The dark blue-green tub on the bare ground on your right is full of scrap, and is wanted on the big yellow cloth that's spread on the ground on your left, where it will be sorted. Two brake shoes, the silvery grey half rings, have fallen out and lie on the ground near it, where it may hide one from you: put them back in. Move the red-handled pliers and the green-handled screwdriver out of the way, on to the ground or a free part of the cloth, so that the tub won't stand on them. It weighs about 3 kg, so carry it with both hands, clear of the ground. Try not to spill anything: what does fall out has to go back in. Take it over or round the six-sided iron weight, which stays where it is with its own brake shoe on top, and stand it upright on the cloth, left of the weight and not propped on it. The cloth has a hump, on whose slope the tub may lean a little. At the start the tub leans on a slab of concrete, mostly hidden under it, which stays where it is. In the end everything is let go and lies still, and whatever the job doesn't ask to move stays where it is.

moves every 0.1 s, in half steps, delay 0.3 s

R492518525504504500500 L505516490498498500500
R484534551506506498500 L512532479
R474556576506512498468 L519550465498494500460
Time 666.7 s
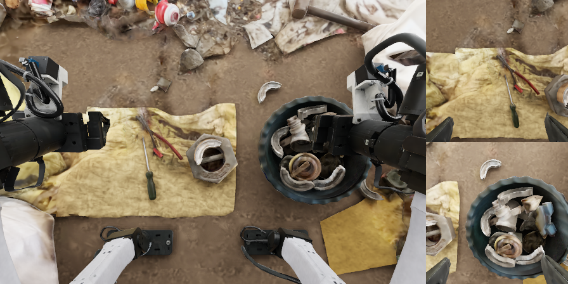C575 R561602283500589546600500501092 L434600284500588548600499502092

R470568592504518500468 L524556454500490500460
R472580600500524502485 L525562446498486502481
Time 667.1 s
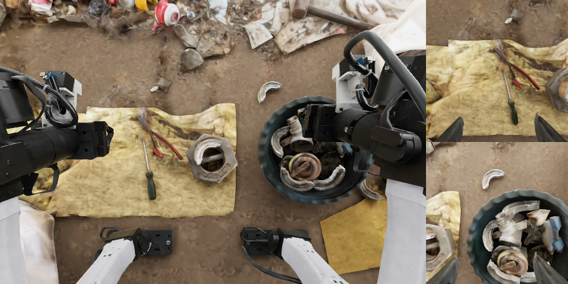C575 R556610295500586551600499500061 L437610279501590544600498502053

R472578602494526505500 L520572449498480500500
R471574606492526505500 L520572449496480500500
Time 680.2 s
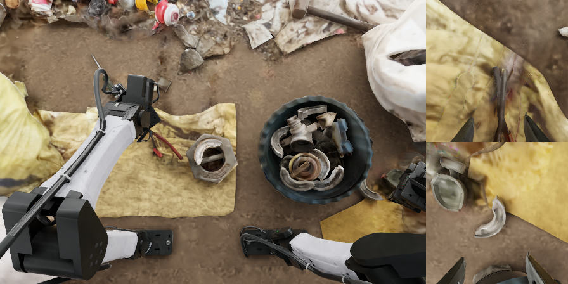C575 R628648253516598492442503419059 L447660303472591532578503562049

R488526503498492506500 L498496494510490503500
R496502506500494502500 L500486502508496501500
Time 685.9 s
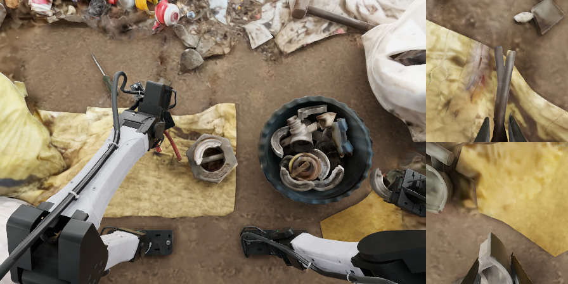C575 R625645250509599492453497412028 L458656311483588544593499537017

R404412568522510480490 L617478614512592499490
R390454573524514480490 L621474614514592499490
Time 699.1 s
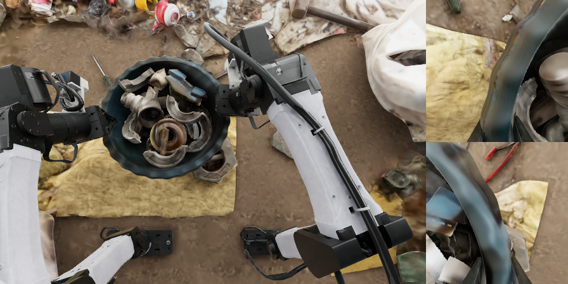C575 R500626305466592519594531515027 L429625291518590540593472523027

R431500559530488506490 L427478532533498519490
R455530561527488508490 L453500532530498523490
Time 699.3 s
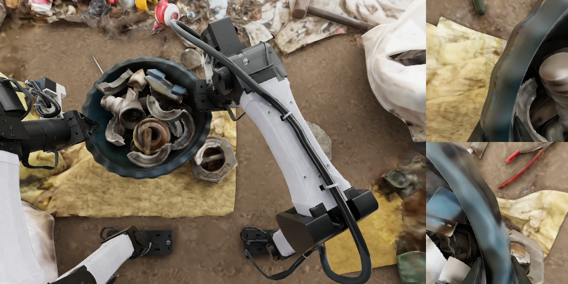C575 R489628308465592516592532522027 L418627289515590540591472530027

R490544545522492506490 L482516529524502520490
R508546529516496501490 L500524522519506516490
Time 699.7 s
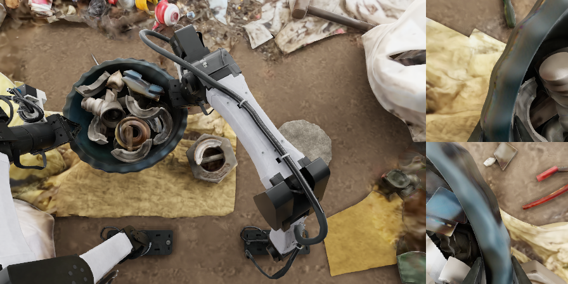C575 R476642314458589516589536528027 L407638291506590543591477535027

R515476531526500498490 L503468536527510512490
R516470529524500498490 L503466534525510510490
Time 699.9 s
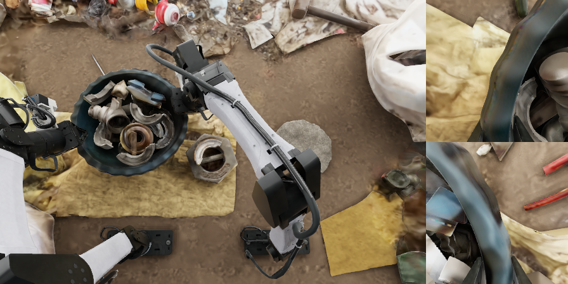C575 R476652313458590511588538527027 L407646289506592539590478537027

R518476520516500495490 L506474525519510508490
R519484514513498493490 L506484519516510505490
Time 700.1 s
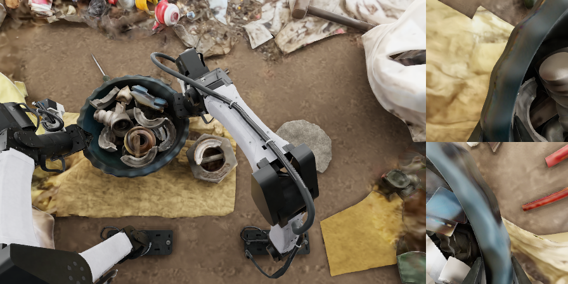C575 R476656313458590511588538527027 L407650289506592539591479537027

R522500506507498491490 L509500511510510503490
R524516498503498488490 L510518501502508500490
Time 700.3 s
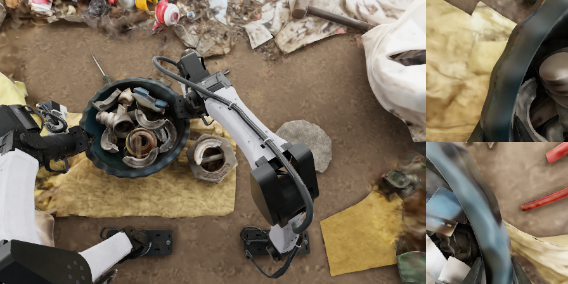C575 R476658312458590511588538527027 L407652289506592539591479536027

R522514498503496488490 L512516499
R524512500503496488490 L512512497
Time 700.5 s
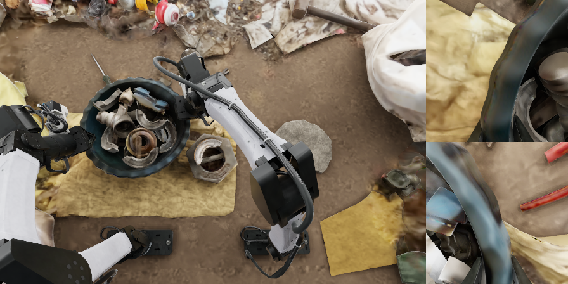C575 R477658312458590511589538526027 L407652289506591540591479535027

R526510500503496488490 L512510495
R526510500503496488490 L512510495
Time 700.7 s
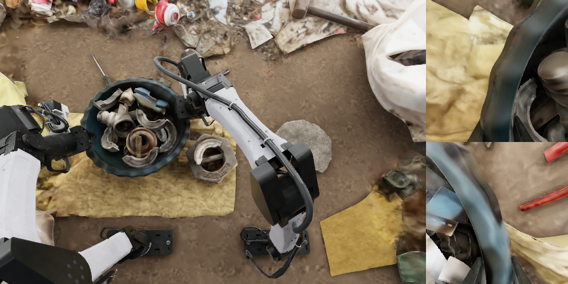C575 R477658313457590511588539526027 L407652290506591541592479534027

R524510500503496488490 L512510495
R524510498503496488490 L512510495
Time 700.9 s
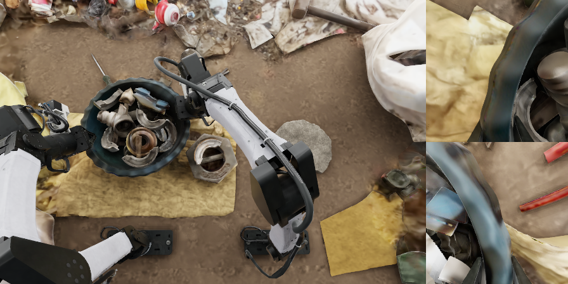C575 R477659313457590511588539526027 L407652290506591541592479534027

R524510498503496488490 L512510495
R524510498503496488490 L512510495
R518508499503498490522 L510508497500502500522
R514506499500498494522 L506504497500502500522
R508502501500500498518 L504502498500500500518
R498498500500500502500 L506500500
R510474495 L507476491
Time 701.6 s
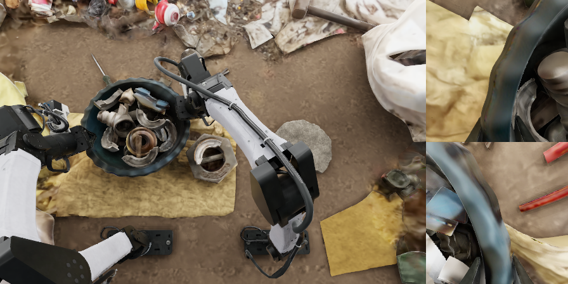C575 R477659313459590512589537526047 L406653290504592540592481534046

R521452492 L506452480502502494500
R533418491 L504414478506502497500
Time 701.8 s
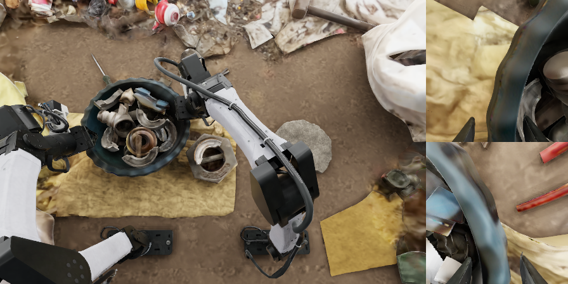C575 R477659313459590512589537526047 L406653290503592539592482535047

R532378499505498506500 L495382482514502501500
R527354514515498511500 L497376492518504503500
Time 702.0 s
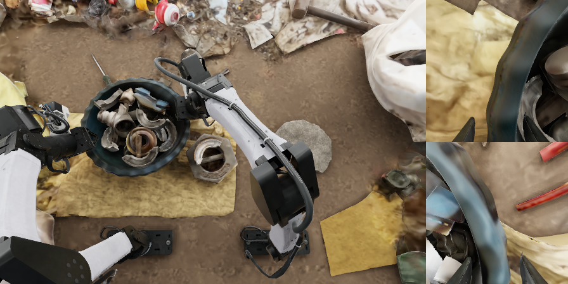C575 R478660311461592509590536524047 L407653287506594535592481535047

R518350522521498514500 L498388498518504501500
R511390515517498511500 L504426504514504499500
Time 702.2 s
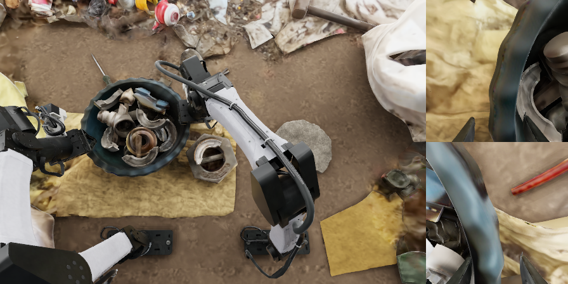C575 R481657307464593503591535522047 L407646284506594533591481536047

R505428512513498509500 L507456507514504497500
R507454511509498507500 L513474507512504495500
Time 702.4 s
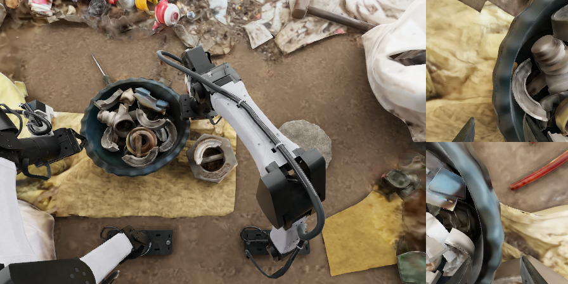C575 R483647309462592506590536523047 L405637282504594535592483536047

R507458509509498507500 L514478505512502495500
R507458511509498507500 L514478505512502495500
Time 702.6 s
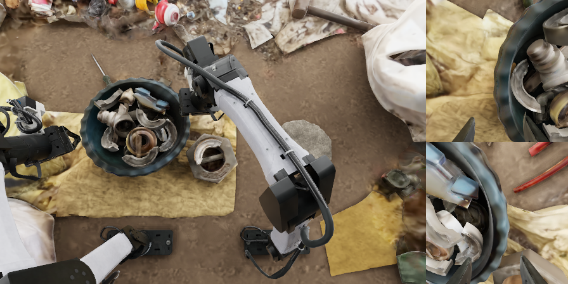C575 R483643309460591508590537524047 L405634283503593536592483535047

R507458511509498507500 L514478505512502495500
R505462508510498505500 L512480505510502495500
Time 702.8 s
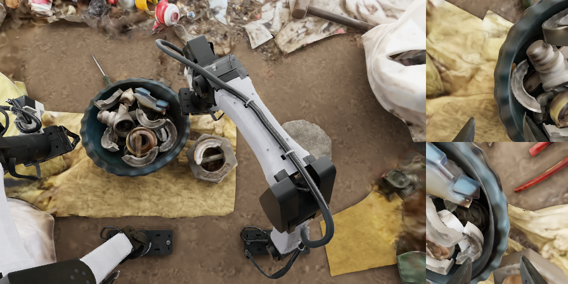C575 R483643309460592508590537524047 L405634283503593536592483535047

R502470504508498505500 L510488505506502497500
R500482500 L506494502
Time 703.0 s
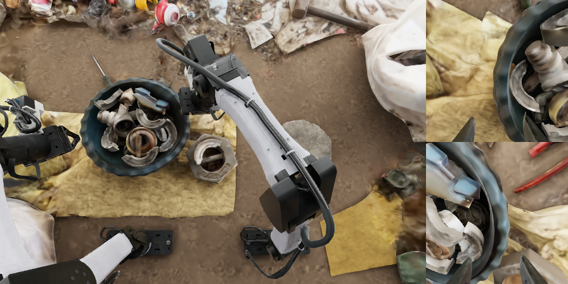C575 R483642310460591508590537524047 L405633283504592538592482535047

R500494500 L502496502
hold
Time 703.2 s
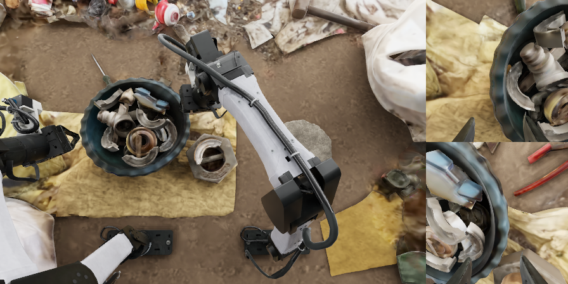C575 R483639311458590511589538526047 L406632283505592540592480534047

hold
hold
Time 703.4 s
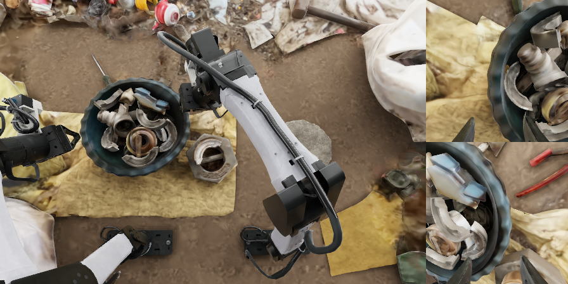C575 R483638310457590511588539527047 L406632283506591540592479533047

hold
hold
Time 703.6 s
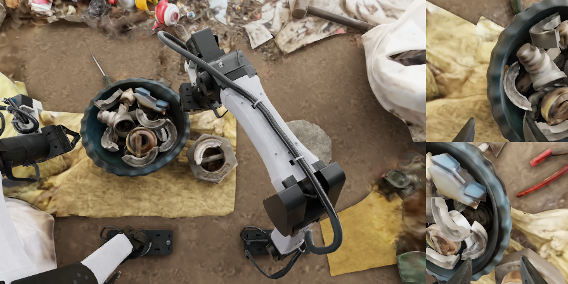C575 R483638311457590511588539526047 L407632283506591541592479533047

hold
hold
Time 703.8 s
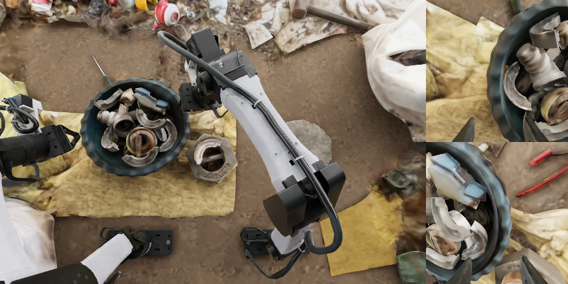C575 R483638311457590511588539526047 L406632283506591541592479533047

hold
hold
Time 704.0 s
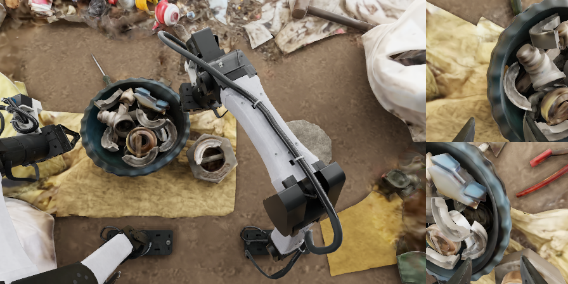C575 R483638311457590511588539526047 L406632283506591541592479533047

hold
hold
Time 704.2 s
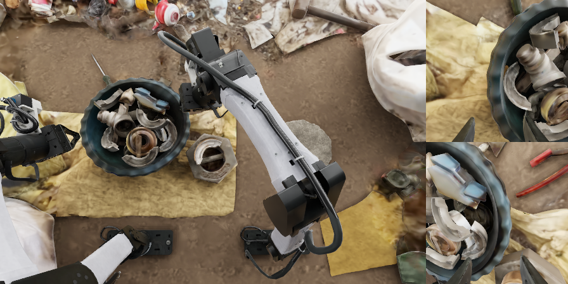C575 R483638311457590511588539526047 L406632283506591541592479533047

hold
hold
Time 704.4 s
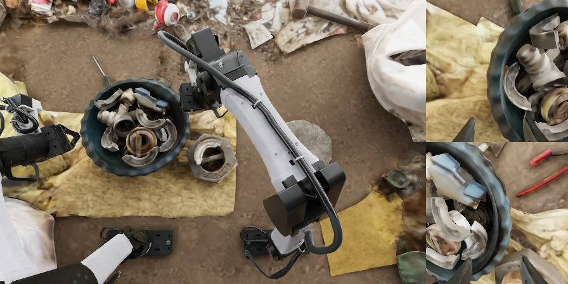C575 R483638311457590511588539526047 L406631283506591541592479533047

done
